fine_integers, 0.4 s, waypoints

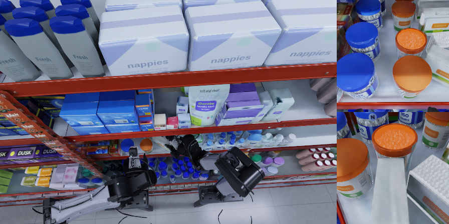R 258 18 69, 51 73 -46, 82 -57 0, 22. L 174 158 142, 87 -1 -49, -1 -100 0, 58. Camera -84 11 980, 51 -1 -86, -6 -100 -2
25773,1831,6869,-20674,-10871,-12618,2232,17438,15821,14244,27078,-85,15823,5796

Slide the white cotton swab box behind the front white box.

25141,1593,6115,-20529,-11043,-12456,7556,17406,16019,14347,27001,-19,15936,5776
